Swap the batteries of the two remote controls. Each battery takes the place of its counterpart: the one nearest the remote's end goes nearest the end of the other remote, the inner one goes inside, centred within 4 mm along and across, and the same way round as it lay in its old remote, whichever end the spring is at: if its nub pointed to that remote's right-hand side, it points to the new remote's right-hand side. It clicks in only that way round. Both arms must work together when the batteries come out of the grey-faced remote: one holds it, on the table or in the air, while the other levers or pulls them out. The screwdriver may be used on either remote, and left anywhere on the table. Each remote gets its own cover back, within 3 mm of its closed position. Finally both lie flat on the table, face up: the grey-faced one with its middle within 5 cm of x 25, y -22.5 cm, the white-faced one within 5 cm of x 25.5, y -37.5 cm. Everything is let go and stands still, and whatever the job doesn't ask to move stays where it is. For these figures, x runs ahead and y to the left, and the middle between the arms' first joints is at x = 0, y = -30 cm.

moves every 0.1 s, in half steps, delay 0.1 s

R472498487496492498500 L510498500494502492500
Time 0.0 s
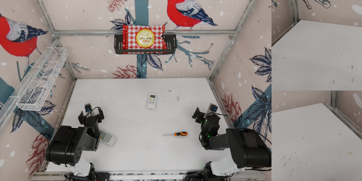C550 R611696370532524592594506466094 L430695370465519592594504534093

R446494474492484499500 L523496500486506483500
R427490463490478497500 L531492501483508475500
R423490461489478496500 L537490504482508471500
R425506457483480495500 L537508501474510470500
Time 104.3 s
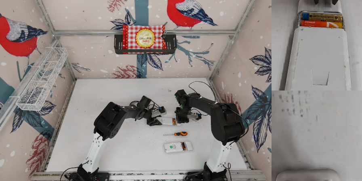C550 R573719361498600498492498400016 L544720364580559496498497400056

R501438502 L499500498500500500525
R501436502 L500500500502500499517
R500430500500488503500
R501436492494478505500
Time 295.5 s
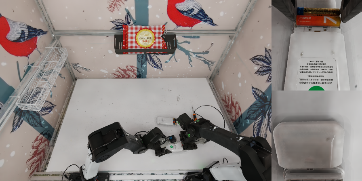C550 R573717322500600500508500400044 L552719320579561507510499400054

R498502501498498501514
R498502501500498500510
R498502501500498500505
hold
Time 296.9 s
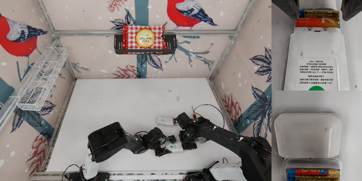C550 R572715321501600499510499401036 L552719320579561507510499400054

R494492505502504503491
R494492505501504502491
R494492505501502502491
R495492507501502502493
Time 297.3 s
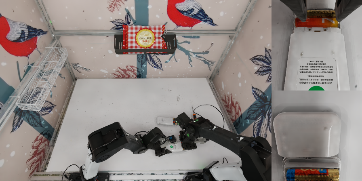C550 R571715321501600499510499400023 L552719320579561507510499400054

R495492507
R495492507
R495492507
R495492507
R497492505
R497492505
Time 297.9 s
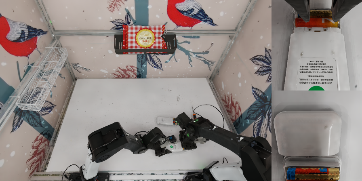C550 R571714321500600500510500400020 L552719320579561507510499400054

R497496502
R498496501
hold
R498496501
hold
R498496501
R497496502
R497498502
R498496504
R498498501
R498498501
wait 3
R500506500
R500512500
R502518499
R503520498498502501500
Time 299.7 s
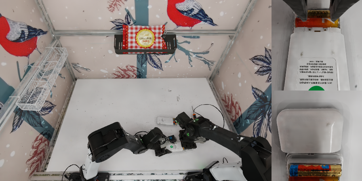C550 R571714322500600500509500400020 L552719320579561507510499400054

R505524493
R505528491496502498500
R507530489
R507524492
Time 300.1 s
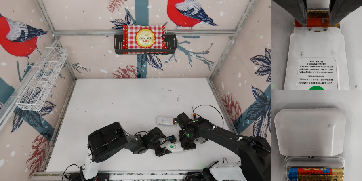C550 R571716321500600500509500400020 L552719320579561507510499400054

R508518494
R508516494
R507516492
R507516492
R507516492
R508516494
R507516492
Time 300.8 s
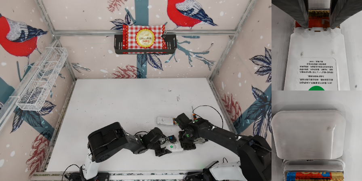C550 R571717321499600500509500400020 L552719320579561507510499400054

R505514493
R503510495
R506510495
R506510495
R505510496
R503510495
R505510496
R505510496
R505510496
R505510496
R505510496
R505510496
R503510495
R503510495
R505510496
R503496498
R502484499
R506478501500500500500
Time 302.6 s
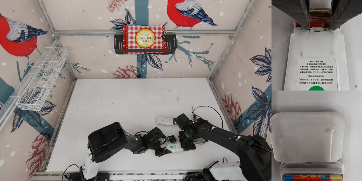C550 R571717321500600499509499400020 L552719320579561507509499400054

R511474504
R515478506
R518482506
R517486505
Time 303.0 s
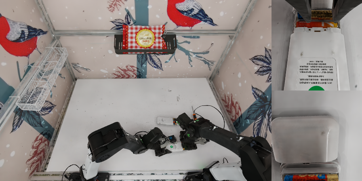C550 R572716321500600499507499400020 L552719320579561507509499400054

R511488504
R505490503501494502500
R504490502
R501490502
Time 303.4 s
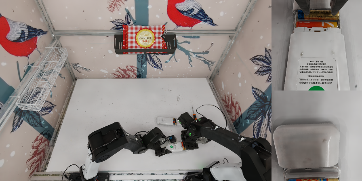C550 R574715321500600499507499400020 L552719320579561507509499400054

R501490502
R501490502
R501490502
R501490502
R501492502
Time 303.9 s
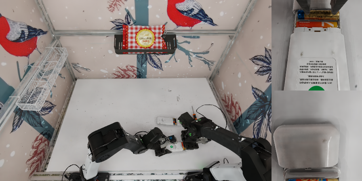C550 R574715321500600499508499400020 L552719320579561507509499400054

R500494503
R500496503
R498496504
R498496504
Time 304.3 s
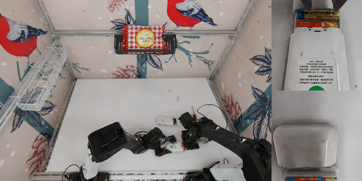C550 R574714321499600499509499400020 L552719320579561507509499400054

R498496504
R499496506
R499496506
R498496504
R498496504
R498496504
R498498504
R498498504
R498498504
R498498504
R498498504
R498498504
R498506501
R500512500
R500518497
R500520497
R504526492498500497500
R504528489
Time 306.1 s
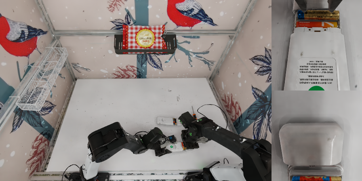C550 R574715322499600501509501400020 L552719320579561507509499400054

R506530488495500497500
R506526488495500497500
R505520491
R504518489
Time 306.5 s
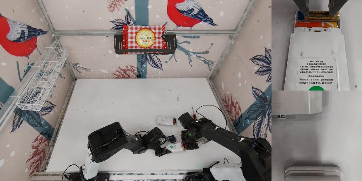C550 R574716322499600500509500400020 L552719320579561507509499400054

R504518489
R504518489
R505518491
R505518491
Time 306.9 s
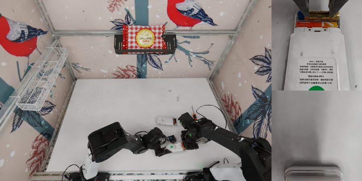C550 R574717322499600500509500400020 L552719320579561507509499400054

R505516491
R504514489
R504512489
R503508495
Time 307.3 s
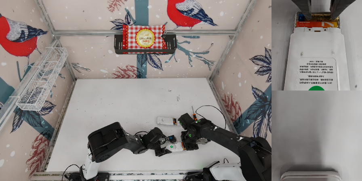C550 R574718321500600499509499400020 L552719320579561507509499400054

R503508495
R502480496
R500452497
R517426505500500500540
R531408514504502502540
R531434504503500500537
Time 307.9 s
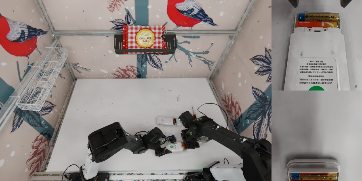C550 R575711323499600500509500400048 L552719320579561507509499400054

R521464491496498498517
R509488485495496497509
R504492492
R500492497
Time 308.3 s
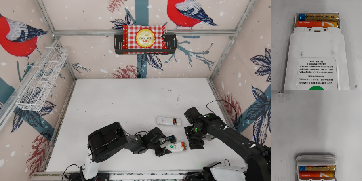C550 R578706323499600500508500400075 L552719320579561507509499400054

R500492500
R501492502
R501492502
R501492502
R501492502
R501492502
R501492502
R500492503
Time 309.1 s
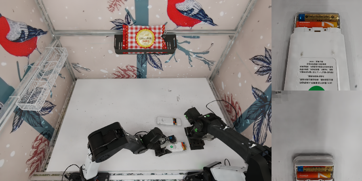C550 R578706322499600499508499400075 L552719320579561507509499400054

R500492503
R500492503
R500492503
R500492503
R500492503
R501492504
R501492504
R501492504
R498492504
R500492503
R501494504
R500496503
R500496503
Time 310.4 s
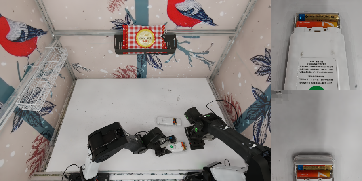C550 R578705322499600499508500400075 L552719320579561507509499400055

R500496503
R526498517500498500500
R552500530
R545500528
R541504526500492500500
R537506527502488499500
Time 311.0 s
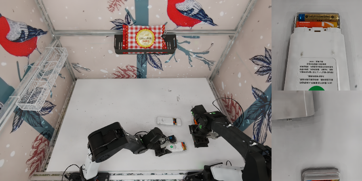C550 R585706325499600499507499400075 L552719320579561507509499400055

R543506532503490500500
R530504528503492500500
R524502527504492499500
R520502525504492499500
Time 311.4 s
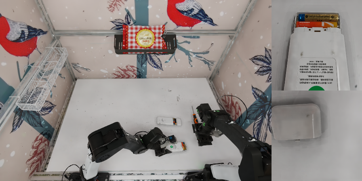C550 R591706327499600498509498400075 L552719320579561507509499400055

R524502524504496499500
R523502523
R520502522
R517502522
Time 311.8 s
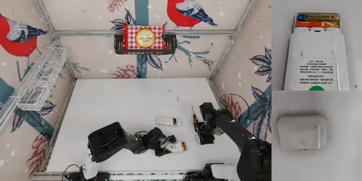C550 R594706329499600498510498401075 L552719320579561507509499400055

R519502521
R519502521503496500500
R515502519
R508502517
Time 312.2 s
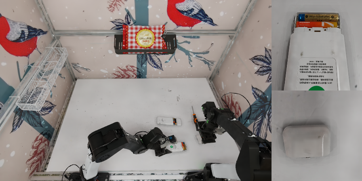C550 R596707331499600498511498401075 L552719320579561507509499400055

R503502513
R502502512
R502502512
R503500510
